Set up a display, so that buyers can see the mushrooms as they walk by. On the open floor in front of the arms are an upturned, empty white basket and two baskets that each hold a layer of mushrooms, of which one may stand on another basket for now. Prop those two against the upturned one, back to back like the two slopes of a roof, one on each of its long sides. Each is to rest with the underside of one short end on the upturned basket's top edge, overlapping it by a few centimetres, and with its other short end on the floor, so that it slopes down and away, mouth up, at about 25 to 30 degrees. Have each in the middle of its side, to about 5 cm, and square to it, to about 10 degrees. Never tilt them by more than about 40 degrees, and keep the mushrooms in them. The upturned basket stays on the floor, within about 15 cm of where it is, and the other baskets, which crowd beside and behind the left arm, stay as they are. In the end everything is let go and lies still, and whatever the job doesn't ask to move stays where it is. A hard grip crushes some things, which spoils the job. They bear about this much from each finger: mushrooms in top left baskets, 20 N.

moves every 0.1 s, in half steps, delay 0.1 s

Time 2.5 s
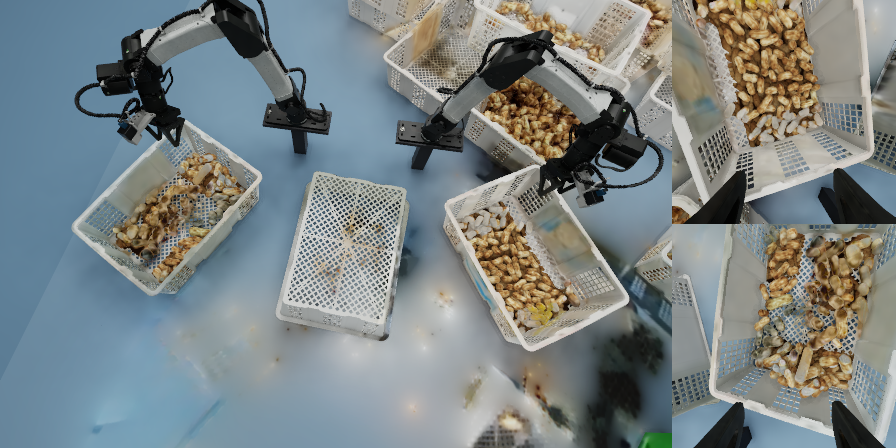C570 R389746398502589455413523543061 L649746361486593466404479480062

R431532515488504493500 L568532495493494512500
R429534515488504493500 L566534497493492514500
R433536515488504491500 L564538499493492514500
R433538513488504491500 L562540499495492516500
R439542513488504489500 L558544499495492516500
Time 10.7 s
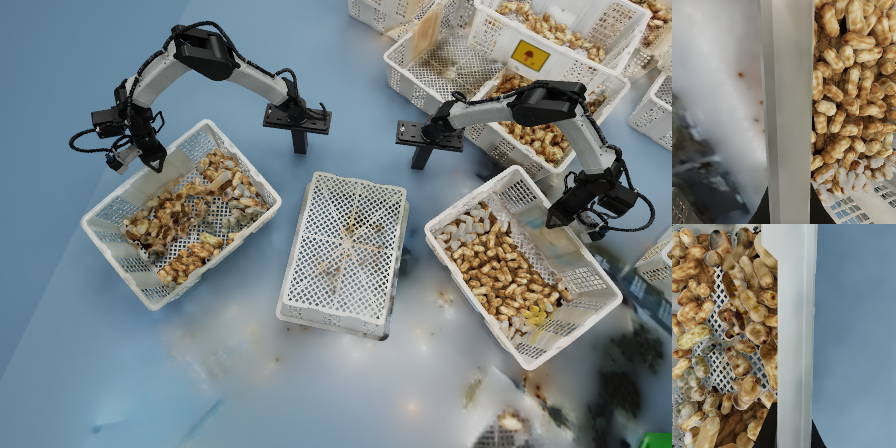C570 R373775393497595468434523572012 L663779351486596476421474445011

R536358464472522497490 L468372464476480507490
R534360464470520499490 L472374465476482507490
R546348462474528495490 L460360466478476509490
R540356462470524497490 L468368464476480507490
R536360460470520499490 L476372467474482505490
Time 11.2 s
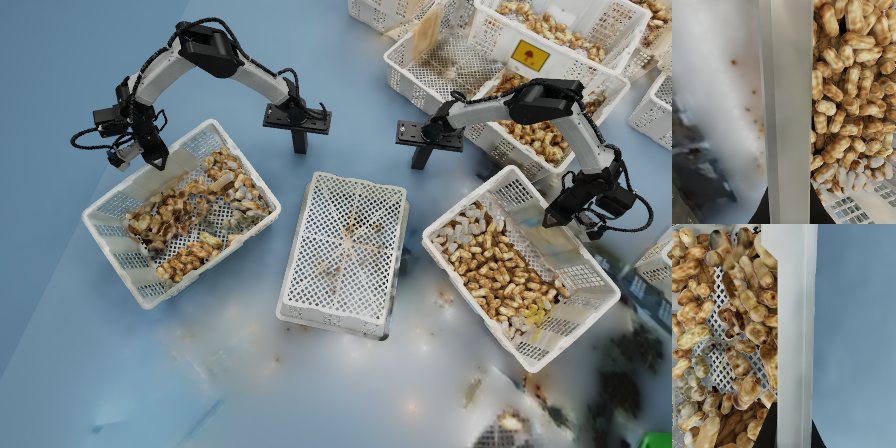C570 R377772394498596472442521579012 L658776351485597479426475438011

R548358460470526495490 L462362466476476507490
R542364460468522498490 L466368464472480507490
R536368458466516500490 L472374467470484505490
R548360458468524496490 L458362464472480507490
R540364456466520498490 L462370462470484507490
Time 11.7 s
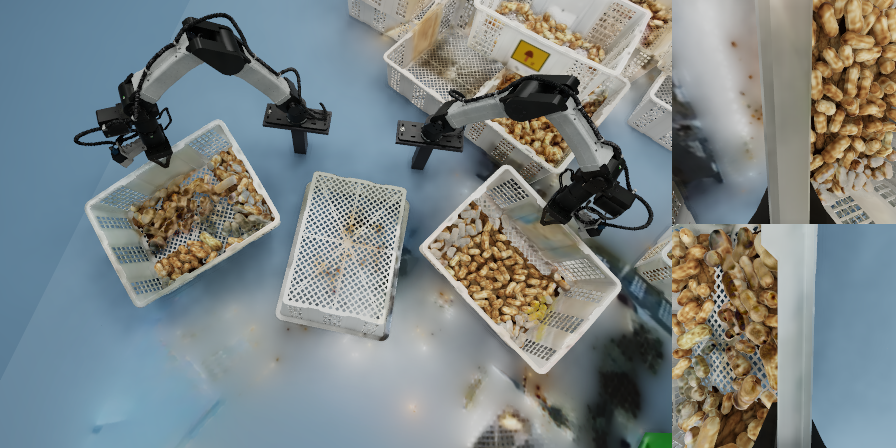C570 R382768394498597476452520585012 L654771351485597483433477430011

R536368456466516500490 L466372460468488504490
R528372457464512504490 L472380461466492504490
R544368456466520500490 L452370460468486508490
R542370456466518502490 L454372458468488506490
R536370454466514504490 L458376460466490506490
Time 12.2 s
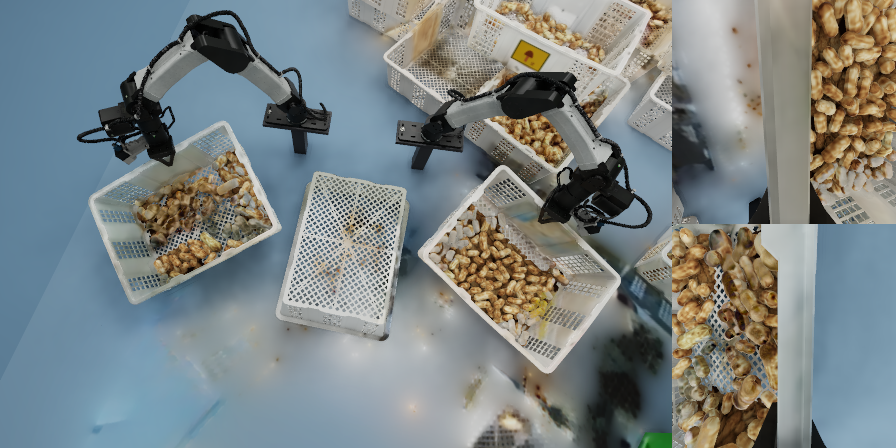C570 R386766394499598479461519590012 L651768352485598485439479424011

R548366454466520500490 L446368461468484508490
R544372454466518500490 L450372460466486508490
R562366455466528498490 L428366459469480511490
R552372454464522500490 L438374459467486510490
R566370453466528498490 L424372460469482513490
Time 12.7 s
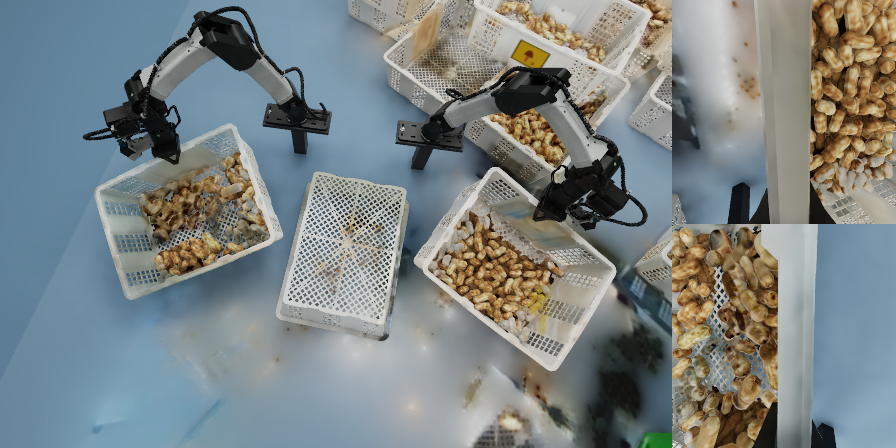C570 R392762394500599483472516595012 L644764352484598489449482416011

R554374453464524500490 L434378461467486510490
R566376451466528500490 L418380462469482513490
R576376452466534498490 L404384465471480515490
R562382453466526502490 L420390466469484513490
R552386454464522502490 L430394467467488512490
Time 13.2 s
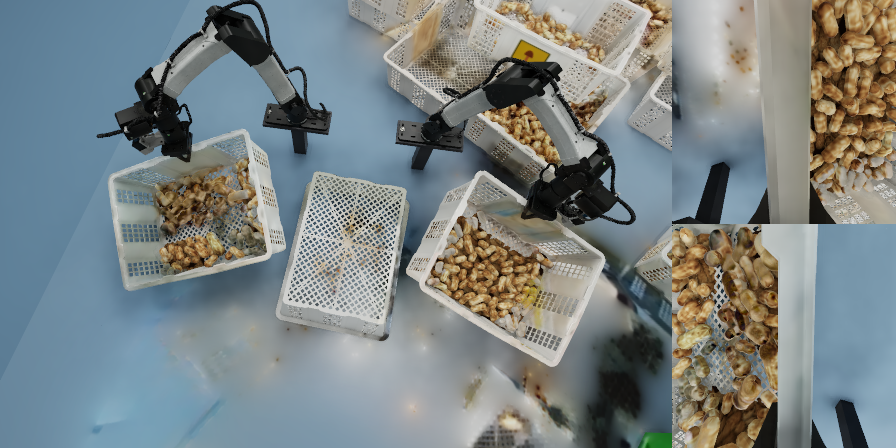C570 R403757394503599487489513599012 L633760352482598492461485409011

R558390453464524502490 L423396468469486513490
R574392451466532504490 L405398471471482515490
R578392452468532504490 L401400471473482515490
R586394454468532502490 L399402473475482515490
R584402454466530502490 L405406475475482515490
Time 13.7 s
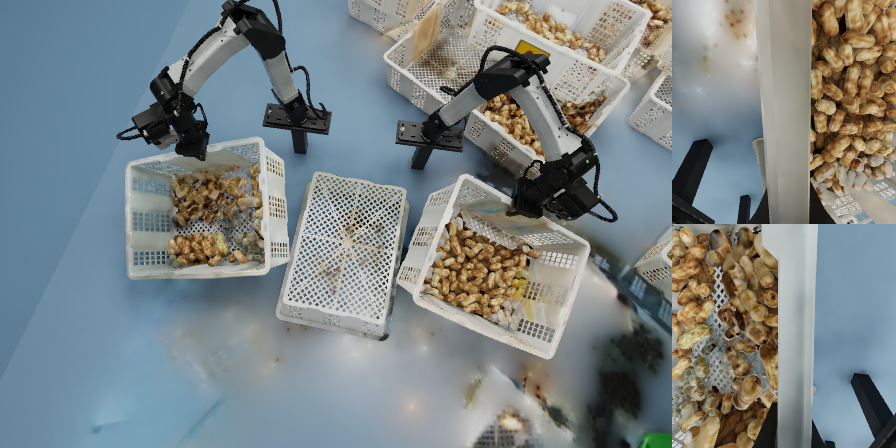C570 R416753393504600491505508600012 L621756353480598494472489405011

R578408454466530504490 L411408476475484515490
R556412455464524506490 L427412479473488515490
R544418456464520506490 L437416479473492513490
R536424458464518508490 L441420479473492513490
R534428458464514508490 L443422479473494511490
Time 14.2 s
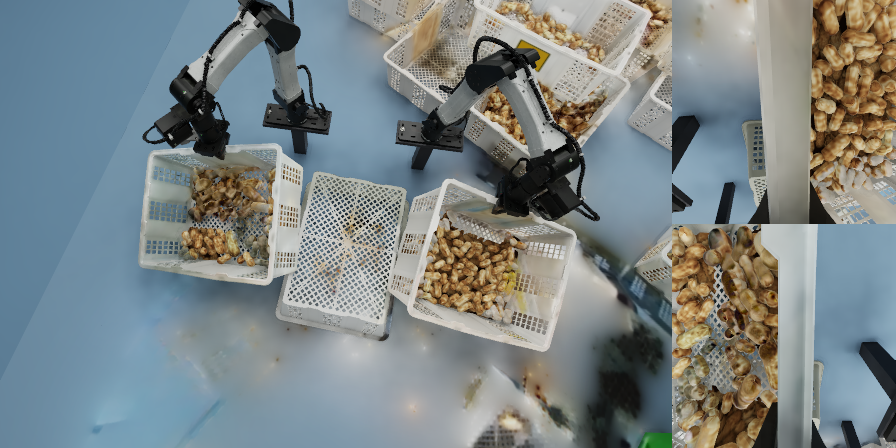C570 R429751392507600494519505598012 L611753353479598496482492402011

R530430457464512508490 L447424479473496511490
R524430459463510510490 L451426480473498511490
R520432459463508510490 L457428480471500511490
R518436459465506510490 L459432480471500511490
R516442459465504510490 L459434482474502509490
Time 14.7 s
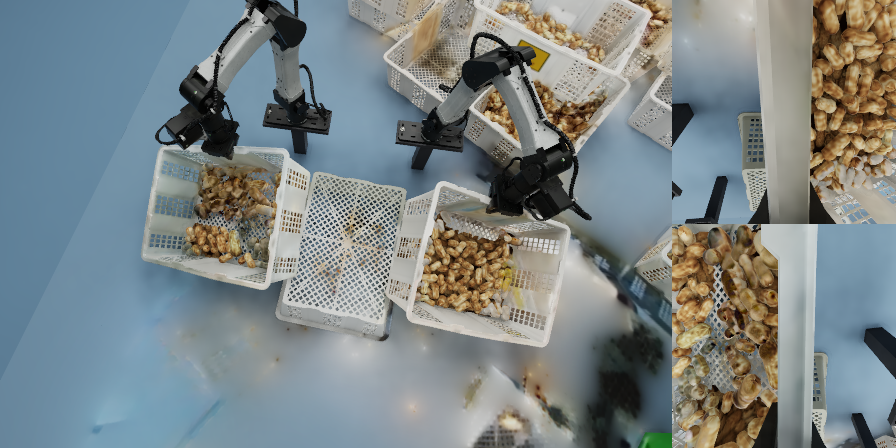C570 R435750392507600494527504596012 L607752353479598496488493401011

R514446459465502510490 L459436480474502509490
R512448461465500510490 L463438480474502509490
R506446458465498512490 L467438480474504509490
R502446456465498512490 L469440479474506509490
R500446456465496512490 L471440479474506507490
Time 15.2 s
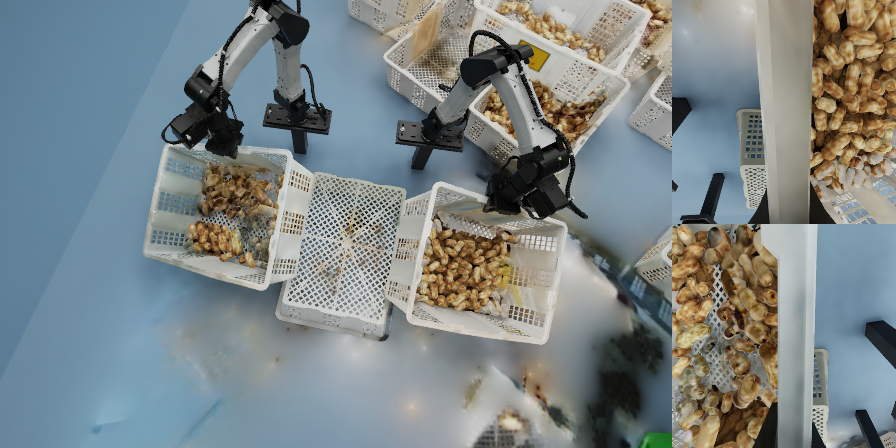C570 R437750392507600494530504595012 L605752353478598496490494401011

R498446456465496512490 L471440479474506507490
R498446456465496512490 L471440479474506507490
R496448458467496512490 L475442479472506507490
R494450460467496510490 L481446475472508507490
R490454461469498511490 L487454469472506507490
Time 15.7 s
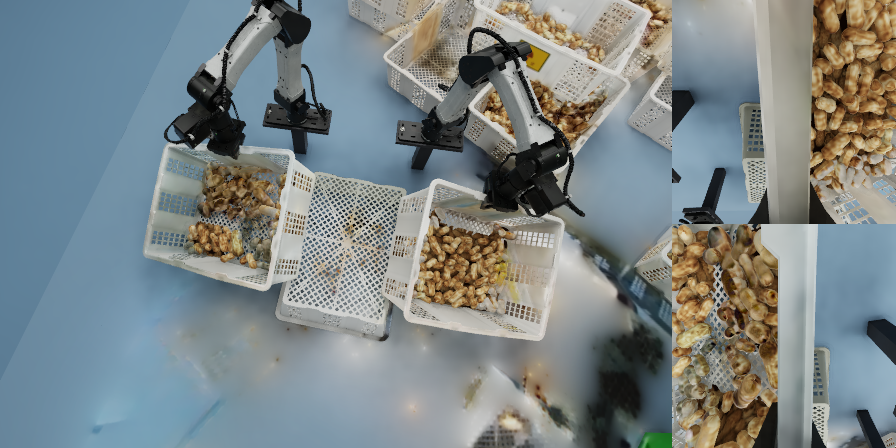C570 R439749391506600492529506595012 L602749356477597498491495401011

R488462465474498509490 L498468460472506503490
R486472467480498507490 L504478456474504501490
R481482471484498505490 L510484458478504497490
R479486475488500507490 L514488463480502495490
R481486479490500508490 L516490467484500493490
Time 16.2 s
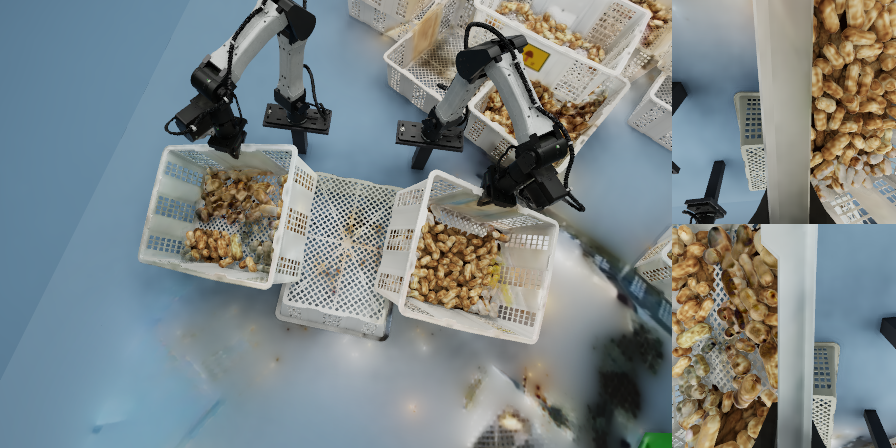C570 R440745389506599484528514595012 L599746355472596493488489401011

R483488481492500506490 L515490473486500495490
R487492485494500506490 L511490480490498496490
R490496492 L507494488494500498490
R496502496 L502498494
hold
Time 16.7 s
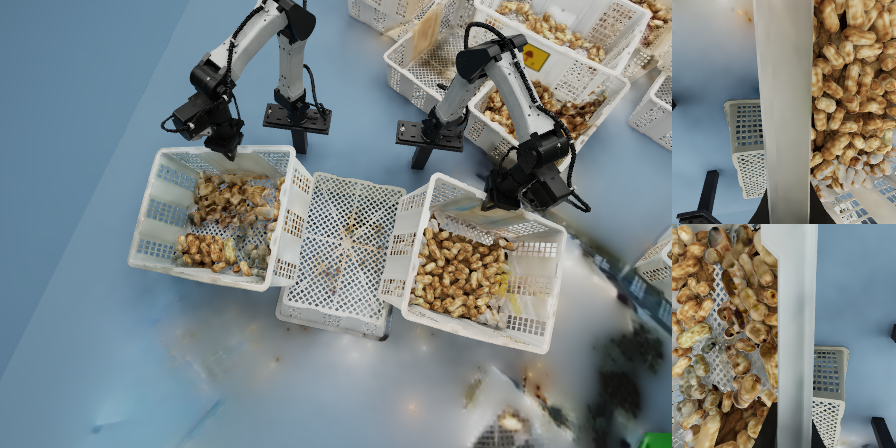C570 R438743386502598480527519594012 L601745351475596487487483402011

R502504502
R502504502
R502504502
R502504502
R502504502
R502504502
R502504502
R502504502
R502512506500500498490 L498508504500498502490
R502522510498500496490 L496516508498498504490
R501540518496500494490 L491534514494498508490
R503558524492500494490 L489554520491498512490
R509566526490500494490 L487568525489498514490
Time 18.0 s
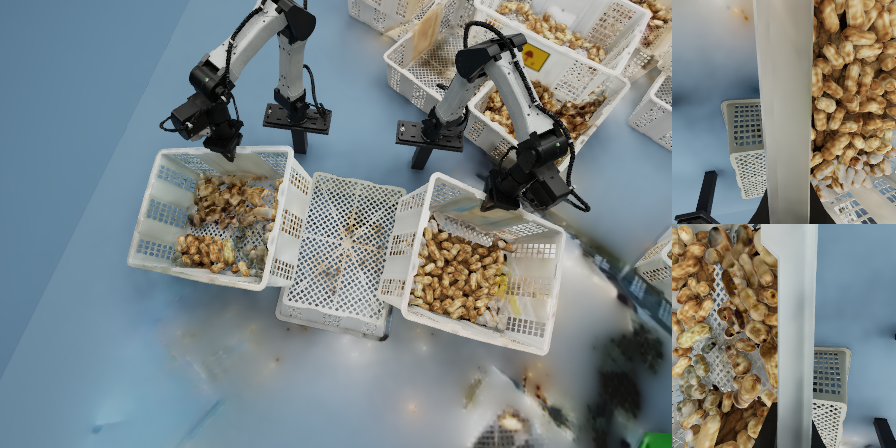C570 R437746387503598478528520594012 L600746351473595484488481403011

R515564525488498495490 L487574525491498514490
R517560515482496497490 L487576521489498512490
R518556505476494497490 L487572515486498509490
R518552499476494499490 L489566514486498507490
R518550497478496499490 L489560514488498505490
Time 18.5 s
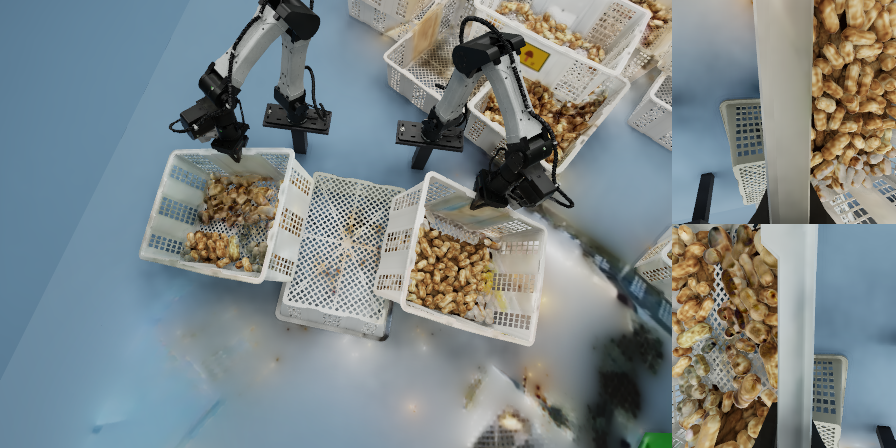C570 R438760394505597476532521592012 L598759358468593482491478403011

R522546503486496497490 L493554516492496504490
R525544513494498496490 L493556522500496502490
R529540521500500492490 L495554530506494502490
R533540528504502490490 L494554536510494502490
R535540532509504488490 L494554540514492503490
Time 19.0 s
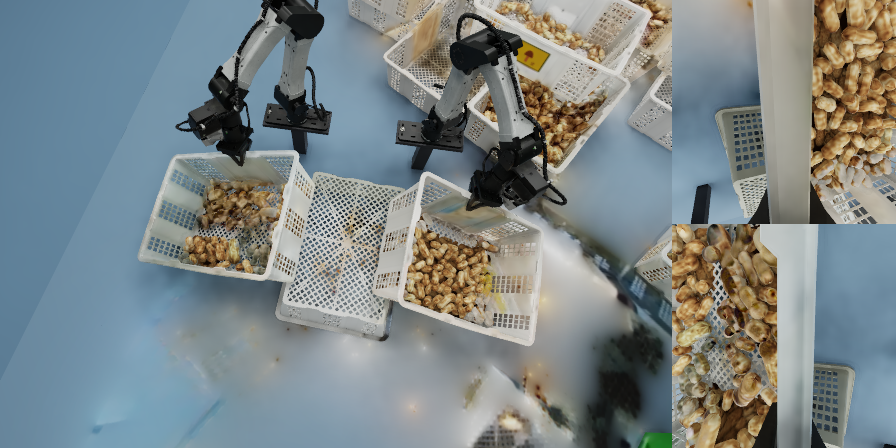C570 R439766395502595470530528591012 L598764359469592477491473404011

R536542534511504486490 L494556544516492503490
R536540534511504486490 L494556544518492503490
R538540536513506485490 L494556546520492503490
R536536536515504485540 L494552546522492503540
R536534534515504485540 L494552546522492501540
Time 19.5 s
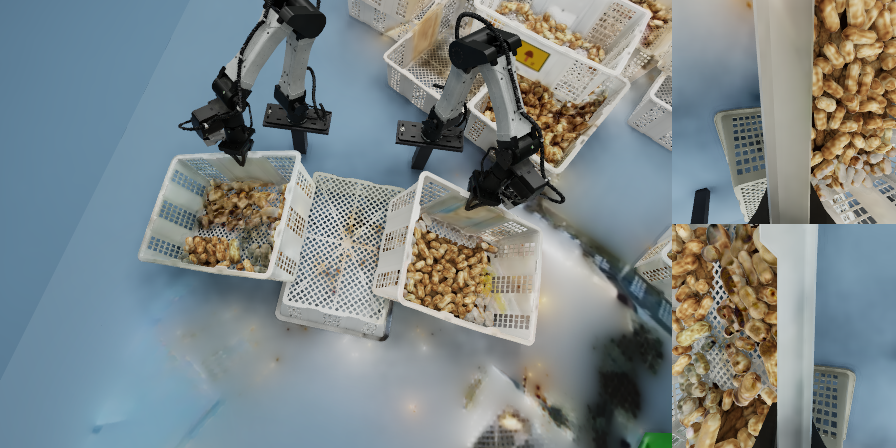C570 R439768395501594467530531590018 L598765359469591474491470405017

R536538542521504485534 L496554552526492501535
R533550558531506485507 L499568570540490498508
R535554562535506486500 L498576576544490498500
R535554566537506486500 L498576580546490498500
R535554564537506486500 L498576578546490498500
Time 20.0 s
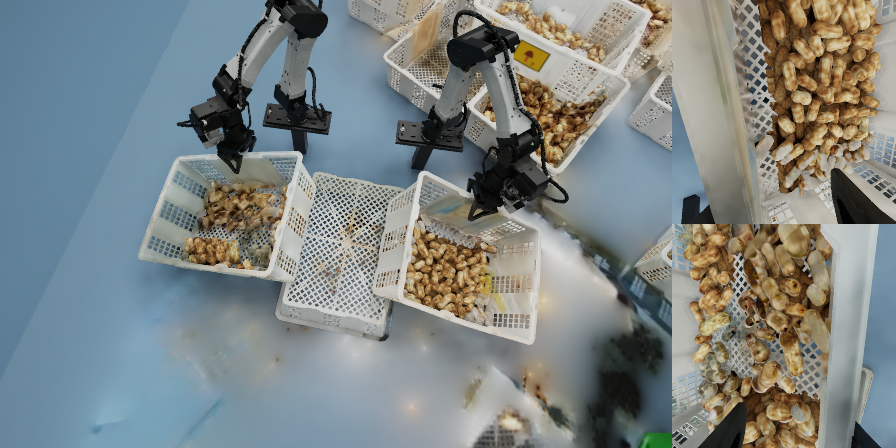C570 R439766392502591459530538587058 L597763355467588466491461408058

R529548561535504488500 L503568572542490496500
R523532557530504491500 L509544561534492494500
R521520555528504493500 L516520553528494491500
R514490551522502495500 L528484541519496489500
R508462550518502497500 L532458538515498489500
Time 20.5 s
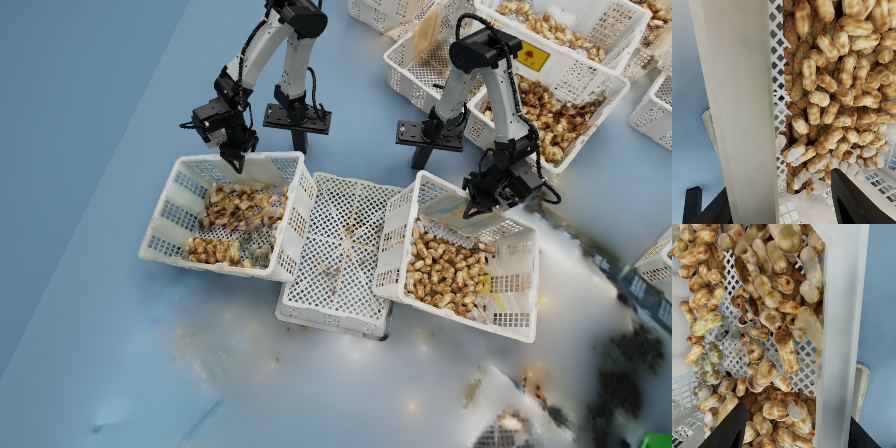C570 R441768393504592461531536588058 L596767359464589471495467406058

R504426552514500499500 L538424534509500488500
R501402554510500500500 L538396534503504486500
R507394556510498498500 L532390544505506488500
R511392555510496498500 L523394555510506492500
R529426561516494491500 L518412551510508494500
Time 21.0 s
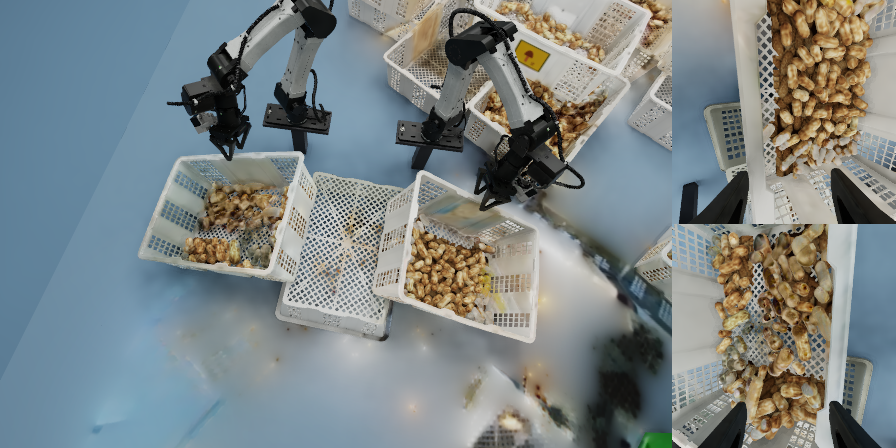C570 R435750394497589455531543585058 L603752359468588465497463407058

R541458566523496485500 L507436556516508497500
R545486560525496483500 L495468556520508497500
R540498550523496485500 L492486550520506497500
R534504544521498487500 L492494544518506495500
R530504541521500489500 L496494538516504493500
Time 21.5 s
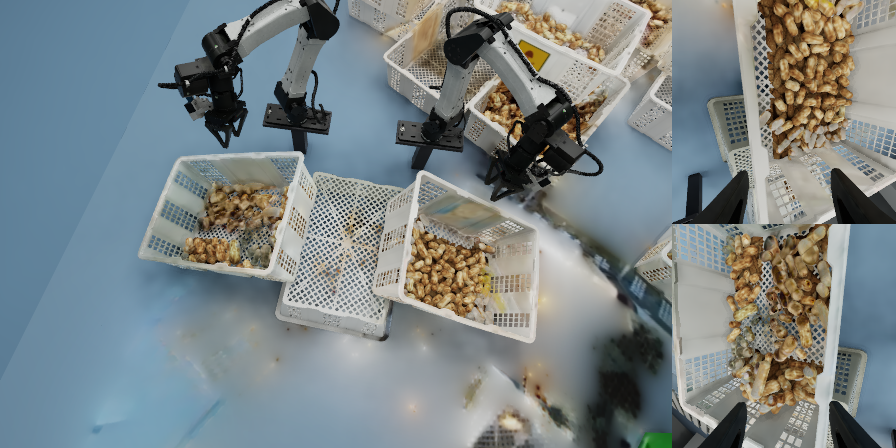C570 R436741397499589455529543585058 L605742361466588465496462408058

R526504539520500491500 L498494536514504493500
R524504539520500493500 L500494534514504493500
R520504537518500493500 L503496530512504491500
R520508535516500493500 L507498526512502491500
R517508527514502493500 L507504520510500492500
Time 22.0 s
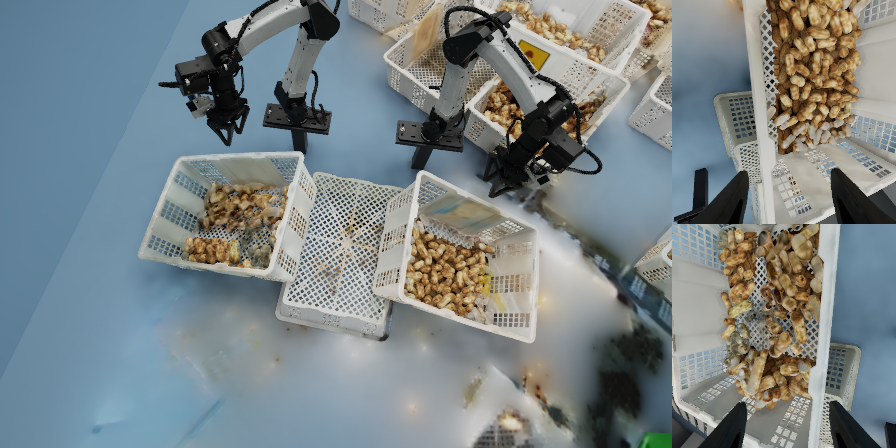C570 R438741400501590457530540587058 L604741364466589468494464407058

R515508519510500494500 L505504514508500496500
R510504510506500496500 L504504506
R506502504 L502502502
hold
hold
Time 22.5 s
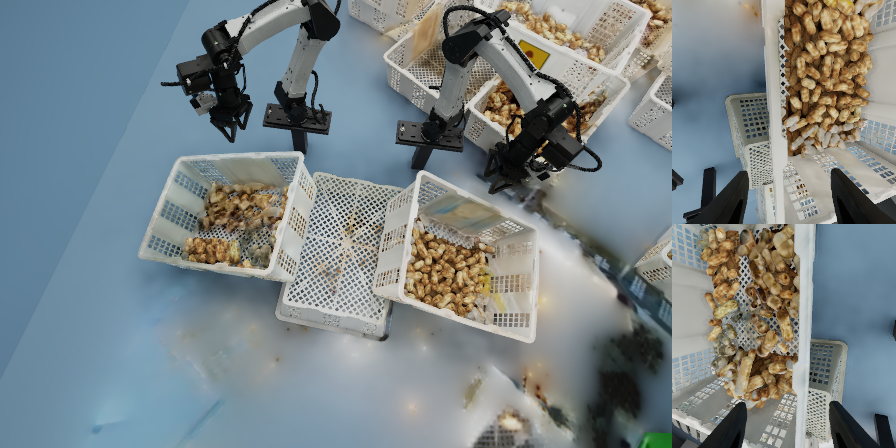C570 R440742403504593463531534589058 L605742366468591472493469405058

hold
hold
hold
hold
hold
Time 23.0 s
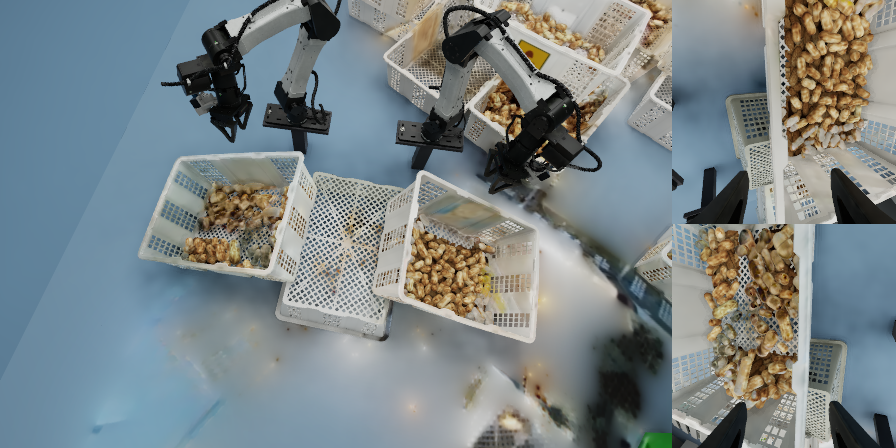C570 R440742403504593463531534589058 L605742366469591472493469405058

hold
hold
hold
hold
hold
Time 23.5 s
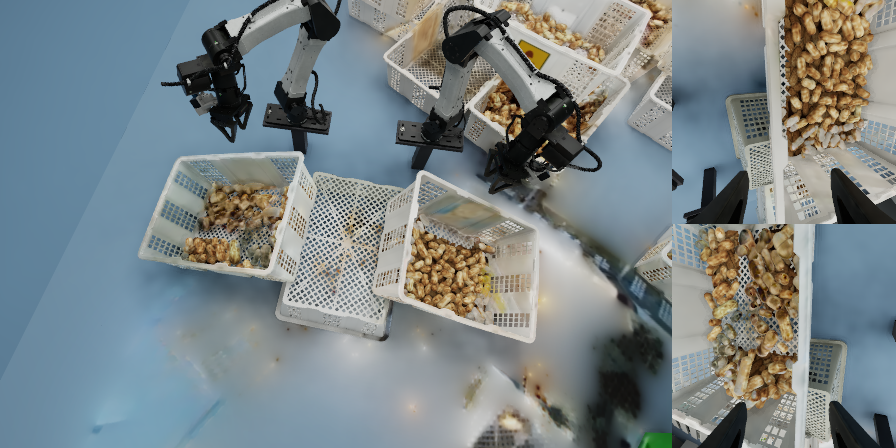C570 R440742403504593463531534589058 L605742366469591472493469405058

hold
hold
hold
hold
hold
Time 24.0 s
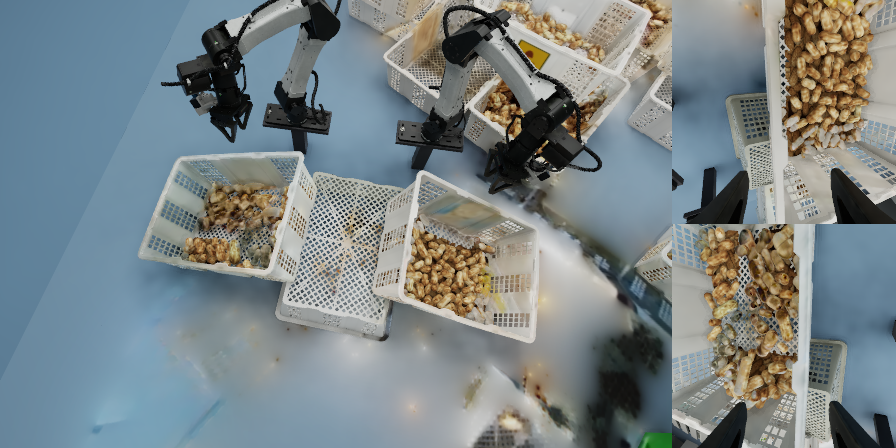C570 R440742403504593463531534589058 L605742366469591472493469405058

done
